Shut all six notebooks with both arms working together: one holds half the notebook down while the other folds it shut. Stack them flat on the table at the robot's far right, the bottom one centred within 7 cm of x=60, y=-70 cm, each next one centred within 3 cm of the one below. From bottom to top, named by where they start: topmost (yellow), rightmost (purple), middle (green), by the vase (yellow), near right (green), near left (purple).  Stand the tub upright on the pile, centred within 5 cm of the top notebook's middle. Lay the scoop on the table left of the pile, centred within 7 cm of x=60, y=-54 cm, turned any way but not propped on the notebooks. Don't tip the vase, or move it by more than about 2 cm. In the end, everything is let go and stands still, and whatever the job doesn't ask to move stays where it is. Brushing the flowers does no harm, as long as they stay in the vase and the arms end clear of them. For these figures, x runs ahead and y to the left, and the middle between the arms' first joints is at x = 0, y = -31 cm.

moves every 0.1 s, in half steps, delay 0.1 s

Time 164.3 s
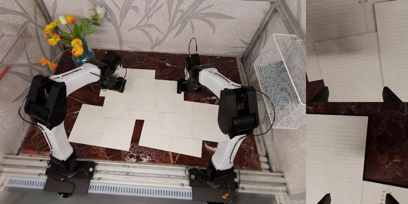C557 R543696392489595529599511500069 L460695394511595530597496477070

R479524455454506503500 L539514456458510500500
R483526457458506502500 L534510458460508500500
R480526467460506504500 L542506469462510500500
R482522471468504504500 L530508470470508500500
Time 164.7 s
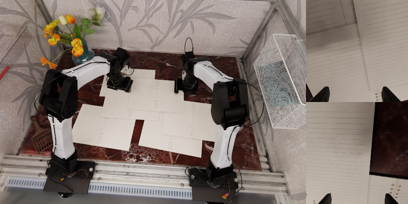C557 R540700391489599512599512495068 L468696392513598513596491472068

R488510471476502503500 L522512465472506502493
R492502472484500503500 L516514467474506502493
R493498480488500503500 L519512475476506501500
R493498482490500501500 L519512477478506501500
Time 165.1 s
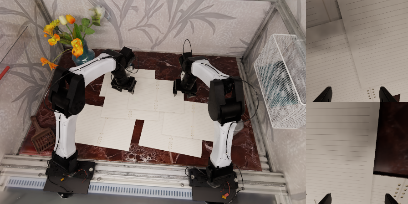C557 R539702389488599505599512493068 L472697391513599503595488471062

R493498484490500501500 L517512477480506501500
R493500486492500500500 L517510477480506501500
R495502490494500500500 L517510477482506501500
R500504492 L513508479484506501500
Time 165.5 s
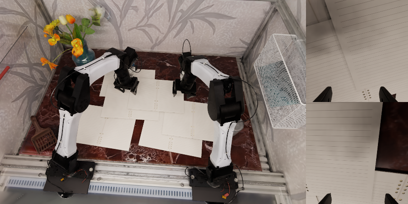C557 R539701388488599502599512493068 L475699391514599498594486470062

R500502498 L507506478486506501500
L503504482488504501500
L501502484490504501500
L501504484492504500500
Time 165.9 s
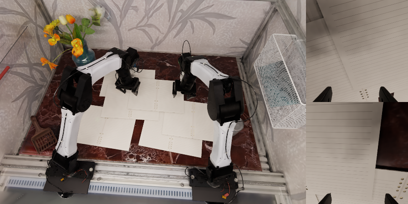C557 R538702387488599500599512493068 L476699390514599495594485469062

L501504484492504502500
L501504488492502502500
L501502490494502502500
L500500494
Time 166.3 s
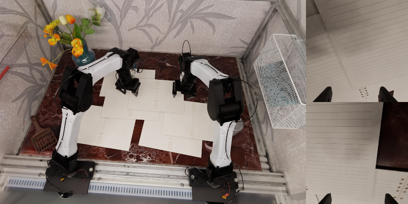C557 R538702387488599500599512493068 L477700389513599492594485469062

L498498496
hold
hold
hold
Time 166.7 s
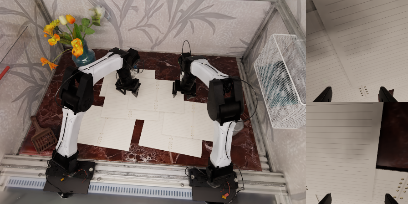C557 R538702387488599501599512493068 L476700388513599491594485468062

R500506494 L502506494
R499514486 L503514486
R499520478 L503520480502502498500
R500522470500498500500 L505520478
R500514472 L507510484506502496500
R501506476506498502500 L509500489510500495500
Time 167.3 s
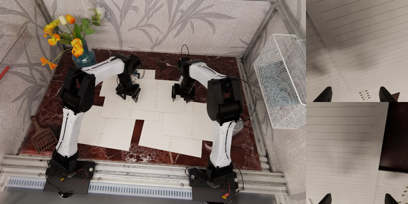C557 R538707383489599498599511493068 L476706383510599486593486467062

R499502488508498502500 L510500499510500493500
R500502500508500504500 L506504504510498495500
R500498504508500502500 L505500510510498495500
R502504504506500502500 L501502510508498496500
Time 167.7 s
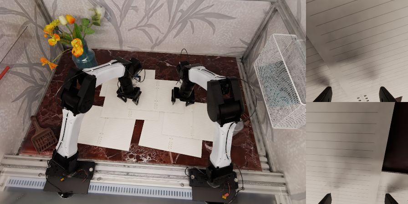C557 R538710382488599498599512494068 L477709382511599487593485466062

R504508502 L499504512506498496500
R504508498 L499504512506496498500
R506514496 L498508508
R506518494 L496514504
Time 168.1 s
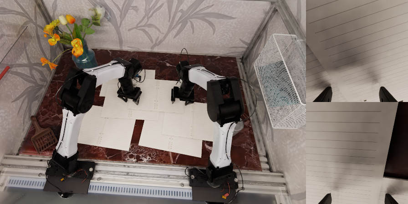C557 R537710383488599501599512494068 L478710383512599489593485466062

R508524492 L494518504
R508526492 L494520504
R507524490 L496516504
R507518490 L494516500
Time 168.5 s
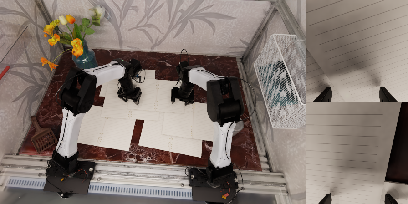C557 R537712384487599502599513494068 L478710383513599490593485465062

R507516488 L494516500
R507516488 L494516500
R507516488 L494516500
R507516488 L494516500
R507516488 L496516500
R507516486 L496516500
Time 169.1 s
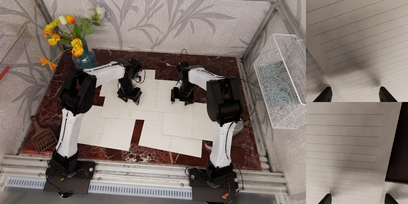C557 R537712384487599502599513494068 L478711383513599490593484465062

R507516486 L496516500
R507516486 L496516500
R507516486 L496516500
R507516486 L496516500
R505516486 L496516500
R499514488 L506514502500498504500
R493512490 L514512505
R490510495 L518510507502498506500
R488510497 L521510509502498508500
R482510497 L525508509502500502500
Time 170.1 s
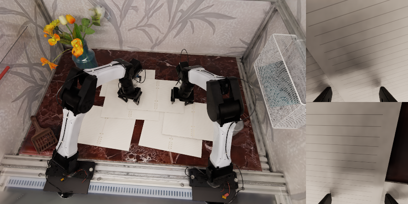C557 R537712384488599502599512494068 L478711383511599490593486466062

R478510497 L527506508502502498500
R474510498 L524506507
R474514498 L528506506502502494500
R474518498 L532506506504502492500
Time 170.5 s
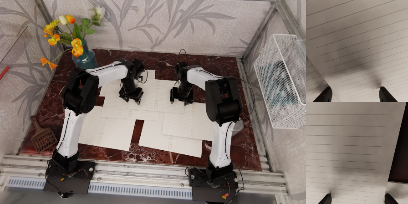C557 R537712384490599502599510494068 L479711383510599491593488466062

R478518497496500504500 L530506506504502492500
R478516495496498504500 L528506506502502492500
R478516495496498506500 L528506506502502492500
R478516495496498506500 L528506506502502492500
